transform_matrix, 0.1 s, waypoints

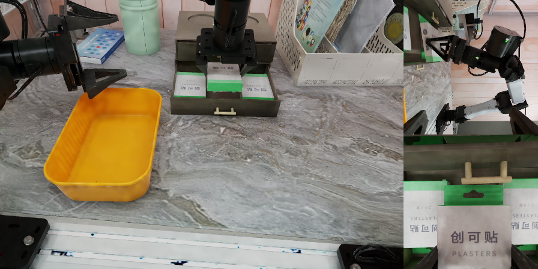R 378 -36 78, 32 1 -95, 6 -100 1, 71. L 262 147 178, 40 -91 0, 0 0 100, 91. Camera -163 -16 397, 73 3 -69, 7 -100 3
right matrix: 0.945 0.063 0.321 0.378 0.063 -0.998 0.010 -0.036 0.321 0.011 -0.947 0.078; gripper: 0.071
left matrix: 0.915 0.001 0.404 0.262 0.404 -0.002 -0.915 0.147 0.000 1.000 -0.002 0.178; gripper: 0.091

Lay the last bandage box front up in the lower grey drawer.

right matrix: 0.942 0.064 0.330 0.380 0.061 -0.998 0.017 -0.035 0.331 0.004 -0.944 0.077; gripper: 0.068
left matrix: 0.912 0.016 0.411 0.262 0.411 -0.002 -0.912 0.147 -0.014 1.000 -0.009 0.174
